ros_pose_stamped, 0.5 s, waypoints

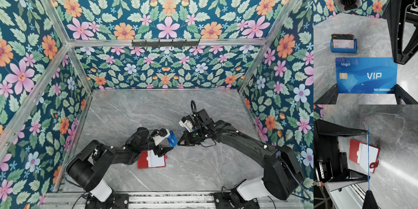R 237 -50 141, 0 68 -73, 24 -71 -66, 0. L 266 8 105, 32 -87 -37, -94 -35 0, 84. Camera -114 65 907, 62 0 -78, -1 -100 -1
right_pose: {position: {x: 0.2372, y: -0.0502, z: 0.1406}, orientation: {x: -0.924, y: -0.112, z: -0.045, w: 0.363}}
right_gripper: {position: 0.0000}
left_pose: {position: {x: 0.2661, y: 0.0080, z: 0.1053}, orientation: {x: 0.679, y: -0.474, z: 0.460, w: 0.319}}
left_gripper: {position: 0.0844}

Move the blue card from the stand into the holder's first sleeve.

right_pose: {position: {x: 0.2371, y: -0.0517, z: 0.1416}, orientation: {x: -0.925, y: -0.114, z: -0.046, w: 0.359}}
right_gripper: {position: 0.0180}
left_pose: {position: {x: 0.2655, y: 0.0081, z: 0.1053}, orientation: {x: 0.680, y: -0.478, z: 0.454, w: 0.322}}
left_gripper: {position: 0.0782}
